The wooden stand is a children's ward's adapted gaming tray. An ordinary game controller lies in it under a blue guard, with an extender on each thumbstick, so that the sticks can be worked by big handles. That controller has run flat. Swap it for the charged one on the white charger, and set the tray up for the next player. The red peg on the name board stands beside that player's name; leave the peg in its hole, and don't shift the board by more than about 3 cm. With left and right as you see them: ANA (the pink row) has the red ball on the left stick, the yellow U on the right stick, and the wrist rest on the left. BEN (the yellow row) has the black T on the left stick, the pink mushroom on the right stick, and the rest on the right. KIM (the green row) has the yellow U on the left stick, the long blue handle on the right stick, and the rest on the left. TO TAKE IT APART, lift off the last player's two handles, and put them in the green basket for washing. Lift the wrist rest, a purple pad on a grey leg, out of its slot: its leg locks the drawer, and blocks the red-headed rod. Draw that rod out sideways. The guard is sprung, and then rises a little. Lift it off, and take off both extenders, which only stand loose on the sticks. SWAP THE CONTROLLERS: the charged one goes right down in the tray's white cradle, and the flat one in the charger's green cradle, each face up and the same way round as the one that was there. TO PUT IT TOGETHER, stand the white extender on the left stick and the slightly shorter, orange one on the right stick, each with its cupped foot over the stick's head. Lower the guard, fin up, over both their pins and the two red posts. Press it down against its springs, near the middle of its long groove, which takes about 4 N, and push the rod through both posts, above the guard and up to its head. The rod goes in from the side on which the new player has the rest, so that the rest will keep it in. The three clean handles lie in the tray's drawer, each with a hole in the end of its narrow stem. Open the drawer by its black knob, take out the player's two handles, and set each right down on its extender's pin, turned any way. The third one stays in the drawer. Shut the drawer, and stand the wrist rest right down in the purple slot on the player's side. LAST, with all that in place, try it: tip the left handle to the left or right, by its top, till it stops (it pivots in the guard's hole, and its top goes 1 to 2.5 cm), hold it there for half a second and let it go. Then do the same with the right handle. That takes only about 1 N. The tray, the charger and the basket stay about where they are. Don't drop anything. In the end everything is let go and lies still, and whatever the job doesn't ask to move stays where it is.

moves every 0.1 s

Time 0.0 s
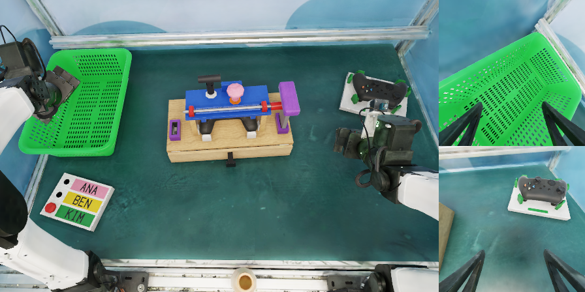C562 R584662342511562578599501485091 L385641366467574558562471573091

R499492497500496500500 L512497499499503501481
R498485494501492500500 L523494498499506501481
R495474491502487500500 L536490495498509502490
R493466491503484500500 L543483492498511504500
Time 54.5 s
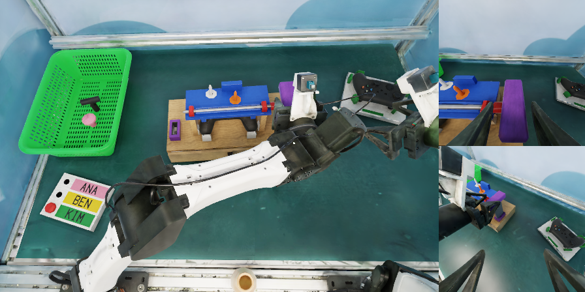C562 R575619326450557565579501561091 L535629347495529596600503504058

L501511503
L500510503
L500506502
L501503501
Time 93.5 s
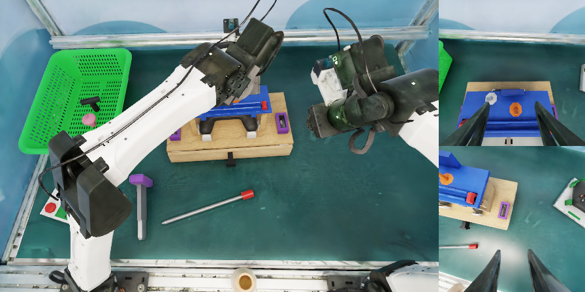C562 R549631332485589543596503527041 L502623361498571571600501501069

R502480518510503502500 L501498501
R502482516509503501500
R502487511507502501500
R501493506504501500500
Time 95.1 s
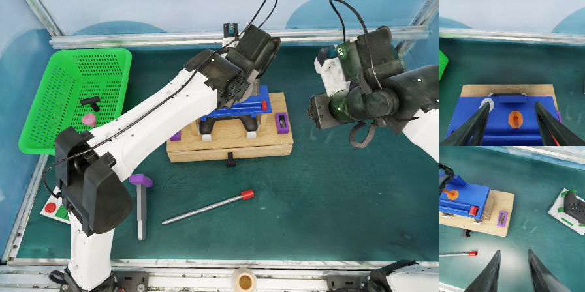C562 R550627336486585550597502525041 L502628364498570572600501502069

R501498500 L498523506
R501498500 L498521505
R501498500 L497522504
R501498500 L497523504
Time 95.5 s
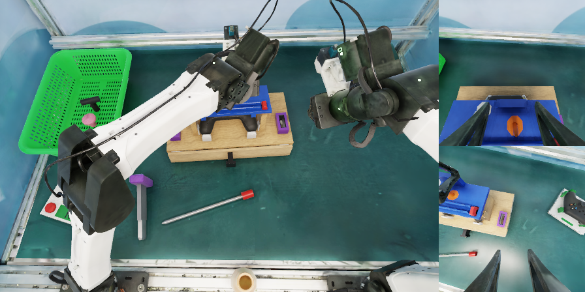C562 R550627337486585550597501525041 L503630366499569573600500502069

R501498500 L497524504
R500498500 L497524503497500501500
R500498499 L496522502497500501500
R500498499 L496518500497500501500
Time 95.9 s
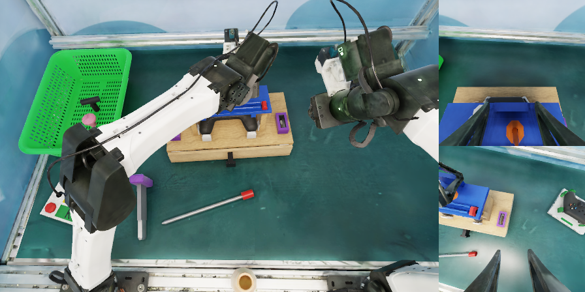C562 R550627337486585550597501525041 L503633367498569573600500502069

R500498499 L496515500497500501500
R500498499 L496515500497500501500
R500498499 L496515500497500501500
R500498499 L496515500497500501500
L496515500497500501500
L496515500497500501500
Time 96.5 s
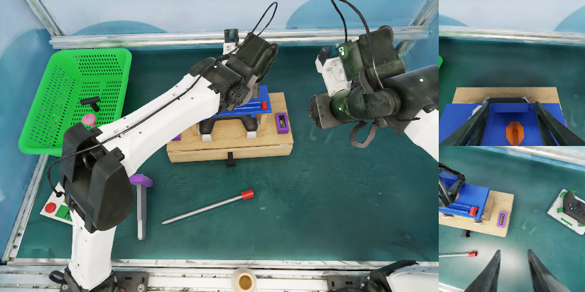C562 R550627337486585551597502525041 L502633367498569573600501502069

L496513499497500501500
L498510499
L500505499
L501502499
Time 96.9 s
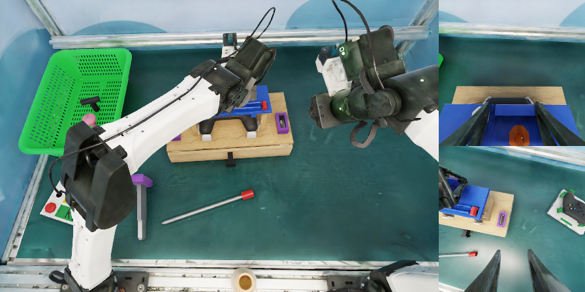C562 R550626336486585551597502525041 L501636367497570572600502502069

L501501499
L501502499
L501502499
L501502499
L501502499
L501502499
L501502499
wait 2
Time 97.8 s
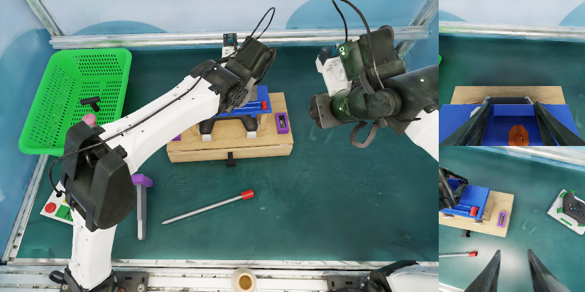C562 R550626336486585551597501525041 L502636367498570571600501502069

hold
L500500499500500500494
L500500499500500500494
L500499500500500500488
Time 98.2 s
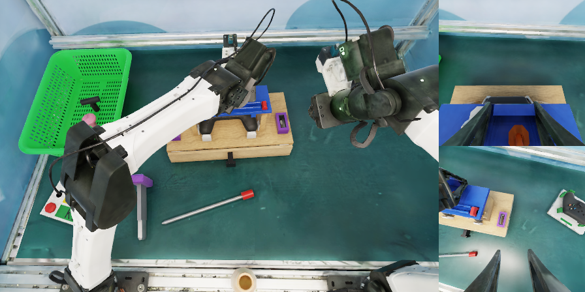C562 R550626336486585551597501525041 L502637367498571571600502502062

L500498500500500500488
L500498500500500499488
L499498500500500500488
L499498500500500500488
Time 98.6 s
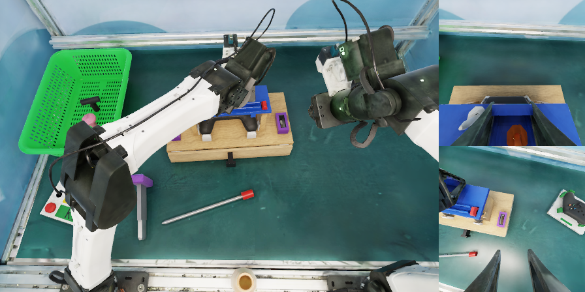C562 R550626336486585551597501525041 L502637367498571571600501501052

L499498500500500500494
L499498500500500500494
L500495499502500500494
L502492498504500500504
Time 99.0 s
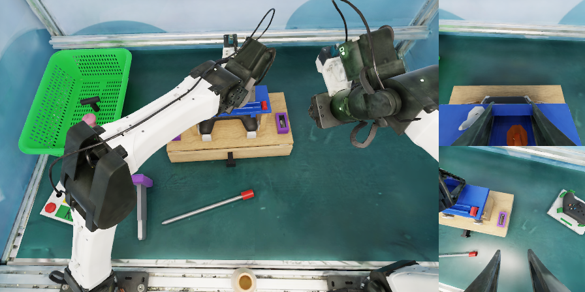C562 R550626336486585551597501525041 L502637367498571571600501501052

L502490497505500501500
L502487497507500501500
L500484498508500501500
L500481498508500501500
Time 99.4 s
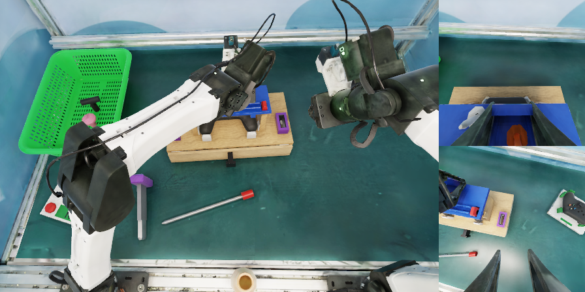C562 R550626336486585551597501525041 L502637367498568573600501501052

L499476499507500501500
L499472500507500500500
L498466500506499500500
L497461501506499500500
L497455501506499500500
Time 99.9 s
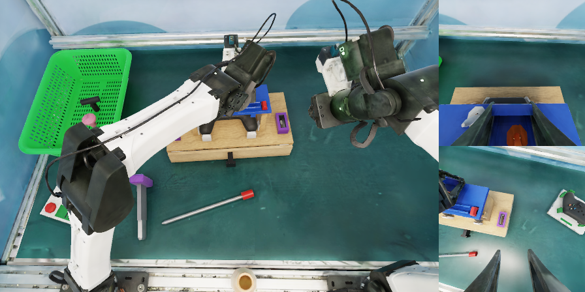C562 R550626336486585551597501525041 L502635366498568573600502501052

L498452501506499500500
L500447500507499500500
L500446498506499499500
L499445498506499500500
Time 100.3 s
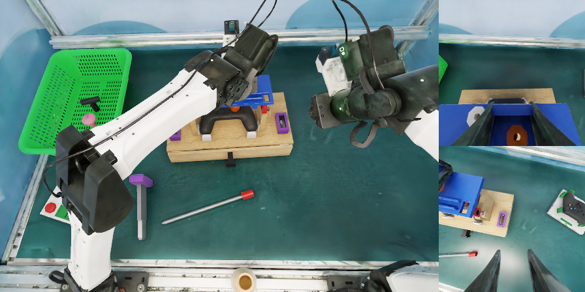C562 R550626336486585551597501525041 L503625367499567575600501500052

L498446497505499501500
L498459497504499501500
L497473497503498502500
L497484496502498502500
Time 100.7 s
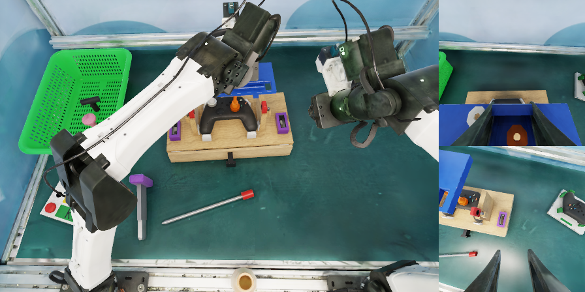C562 R550626336486585551597501525041 L503617367500566575600500500052

L498486498503498502500
L499482499505498500500
L499478499506498499500
L500477500506498499500
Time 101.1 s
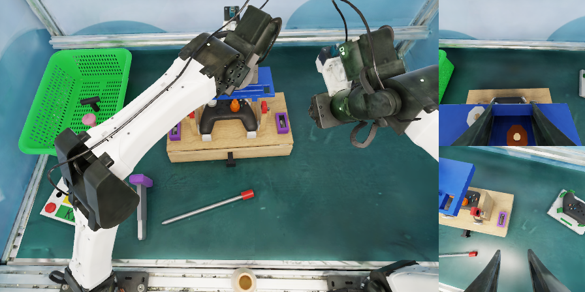C562 R550626336486585551597501525041 L502619366498568574600502500052

L500476499506498499500
L500476500506498499500
L500476500507498499500
L500476500507498498500
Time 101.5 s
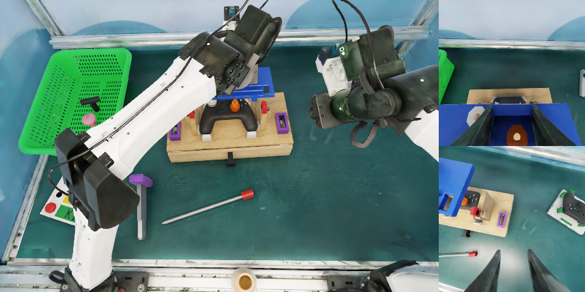C562 R550626336486585551597501525041 L502619366498568573600503500052

L500477500507498499500
L500477500507499499500
L500477500507498499500
L500477500507498498500
L500477500507498498500
L500477500507498498500
L500477500507498498500
L500477500507498498500
L500478500506498498500
L500479501506499498500
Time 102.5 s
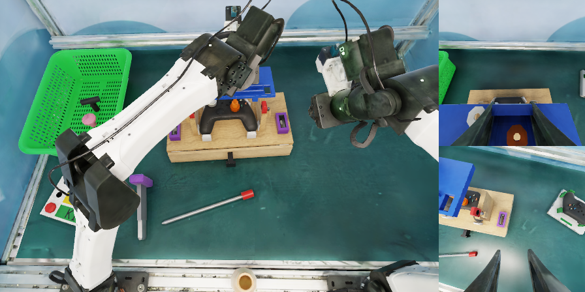C562 R550626336486585551597501525041 L503619366497567575600504500052

L499480501505499498500
L499480501504499497500
L499481501504499497500
L499481501504499497500
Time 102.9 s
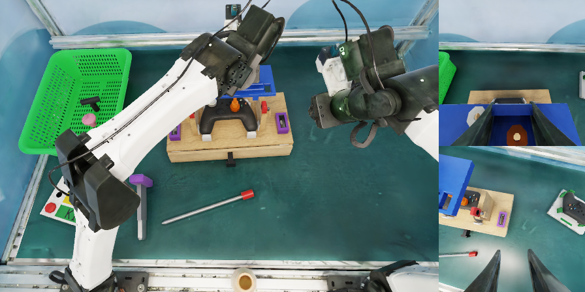C562 R550626336486585551597501525041 L503618366497566575600504501052

L498484500503499498500
L498484500503499498500
L485485496503500498500
L472485493503501498500
L460486487502503498500
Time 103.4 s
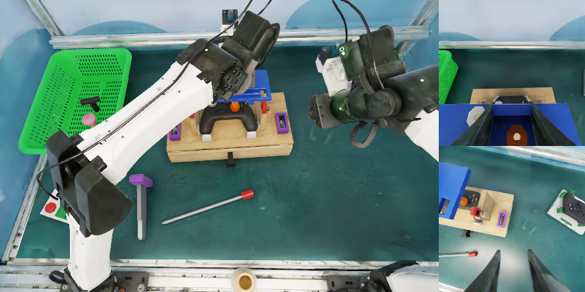C562 R550626336486585551597501525041 L498620364496567574600506500052

L455480487503504496500
L457479488504505495500
L476482492504506495500
L480488491503507496500
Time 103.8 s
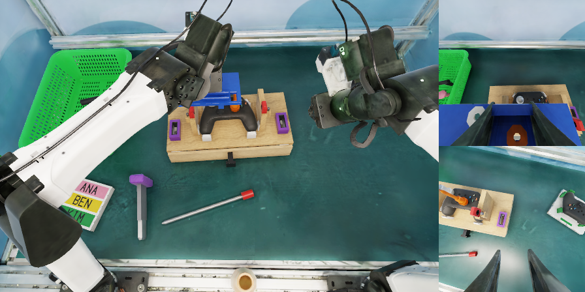C562 R550626336486585551597501525041 L483616360497565576600505500052

L478493490502508496500
L469497485500508497500
L474492490501506496500
R491500503 L475487491503507496500
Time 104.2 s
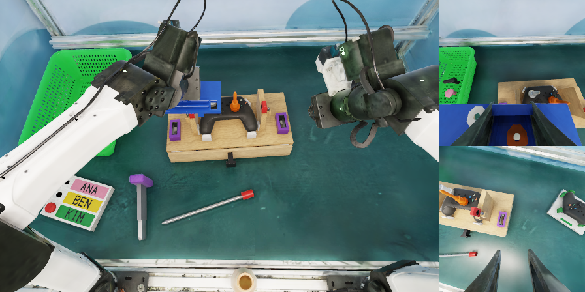C562 R550626336486585551597501525041 L472617356499567575600505497052

R483500505 L476490489503508496500
R477500508 L470496485501509497500
R479498508 L477494489501508497500
R474496511 L477492490502508496500
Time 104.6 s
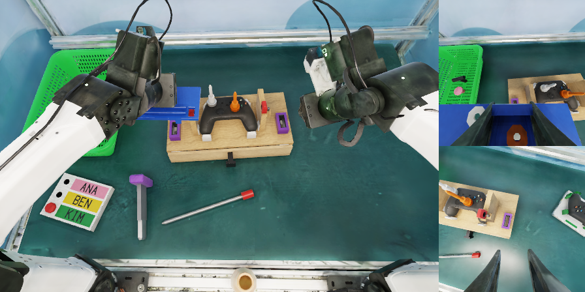C562 R544628338486585550597501526041 L461616352501567574600505494052

R468494514 L477493489502510496500
R459495517 L472497485501510497500
R468498513 L478495490502509497500
R470499512 L481494490502510497500
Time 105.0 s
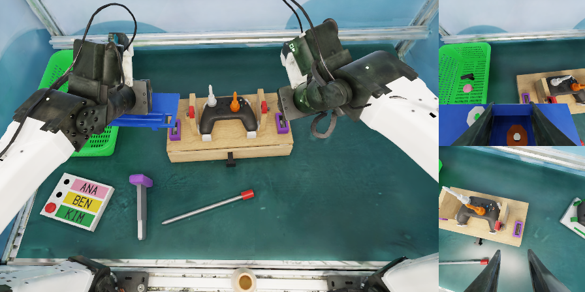C562 R533627342485585550596501527041 L449616348504567574600504491052

R469497512500503500500 L480495489502511497500
R460496515 L474497486501511497500
R468499511 L480495489502509497500
R471501510 L483495488502510498500
